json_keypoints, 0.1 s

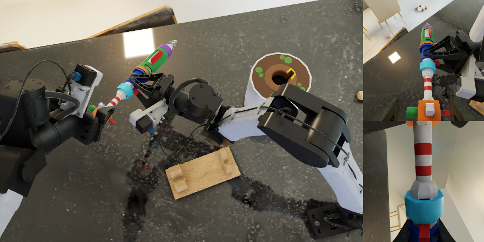R 411 84 193, 60 78 17, 10 -29 95, 30. L 337 159 270, 60 -50 -63, -71 -69 -13, 65. Camera 5 8 844, 39 -2 -92, -24 -97 -8
{"right": {"points": [339.0, -8.9, 172.7, 408.9, 91.7, 169.6, 414.0, 77.3, 217.0]}, "left": {"points": [265.4, 219.0, 345.2, 307.0, 130.1, 264.2, 367.2, 188.8, 275.0]}}

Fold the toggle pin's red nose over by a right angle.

{"right": {"points": [339.0, -8.9, 172.7, 410.4, 87.4, 183.8, 412.5, 81.6, 202.9]}, "left": {"points": [267.2, 220.8, 329.4, 306.9, 132.7, 246.4, 367.8, 191.5, 257.0]}}
